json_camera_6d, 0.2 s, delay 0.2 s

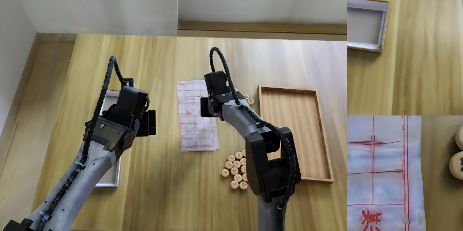R 136 -26 1059, -2 2 100, 100 -2 2, 36. L -115 8 843, -2 -16 99, 100 -2 2, 93. Camera 959, 0 -50 -87
{"right": {"position": [0.136, -0.026, 1.059], "rotation": [-0.021, -1.000, 0.016, 1.000, -0.020, 0.015], "gripper": 0.036}, "left": {"position": [-0.115, 0.008, 0.843], "rotation": [-0.012, -0.987, -0.161, 1.000, -0.015, 0.017], "gripper": 0.093}}

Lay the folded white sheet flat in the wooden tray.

{"right": {"position": [0.138, -0.017, 1.078], "rotation": [-0.022, -1.000, 0.017, 1.000, -0.022, 0.018], "gripper": 0.036}, "left": {"position": [-0.115, 0.008, 0.843], "rotation": [-0.014, -0.986, -0.164, 1.000, -0.018, 0.017], "gripper": 0.093}}
